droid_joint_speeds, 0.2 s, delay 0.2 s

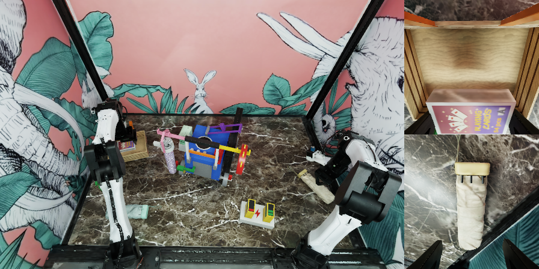R joints -28 105 81 -66 0 -64, 294 -464 90, -1 0 -100, 57 -82 -1, 71. L joints 10 140 134 -80 0 -2, 473 420 82, 5 2 -100, 27 -96 0, 81. Camera -122 55 888, 63 0 -77, 0 -100 1

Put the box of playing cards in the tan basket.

[0.00, 0.00, 0.00, 0.00, 0.00, 0.00, 0.24, 0.00, 0.08, -0.03, 0.06, 0.01, 0.02, 0.26]
